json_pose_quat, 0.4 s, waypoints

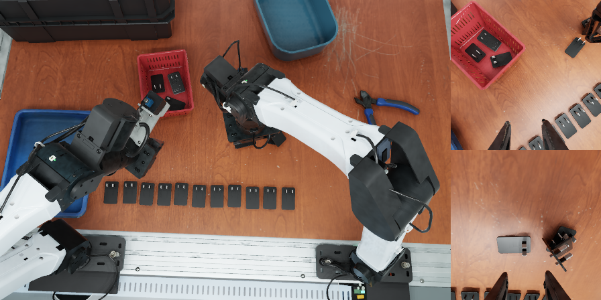R 264 -56 69, 7 -9 -99, 22 -97 10, 38. L 219 144 131, 46 -33 -82, -58 -82 0, 30. Camera 8 4 855, 26 -1 -96, 4 -100 2
{"right": {"position": [0.264, -0.056, 0.069], "rotation": [0.048, 0.992, 0.112, 0.030], "gripper": 0.038}, "left": {"position": [0.219, 0.144, 0.131], "rotation": [0.090, 0.910, -0.288, 0.284], "gripper": 0.030}}

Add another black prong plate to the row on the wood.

{"right": {"position": [0.266, -0.053, 0.064], "rotation": [0.049, 0.991, 0.123, 0.006], "gripper": 0.039}, "left": {"rotation": [0.090, 0.910, -0.289, 0.283], "gripper": 0.031}}
